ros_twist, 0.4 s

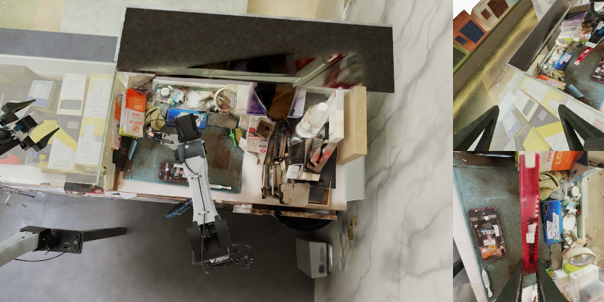R 374 -153 146, 28 27 -92, 96 -16 25, 20. L 366 217 366, 74 -47 -48, -67 -57 -48, 92. Camera 138 -314 1186, 21 2 -98, 8 -100 0

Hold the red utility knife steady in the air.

right_twist: {linear: {x: 0.016, y: 0.029, z: 0.114}, angular: {x: 0.08, y: -0.40, z: 0.20}}
right_gripper: {position: 0.000}
left_twist: {linear: {x: -0.006, y: -0.061, z: 0.027}, angular: {x: 0.08, y: -0.29, z: -0.28}}
left_gripper: {position: 0.092}
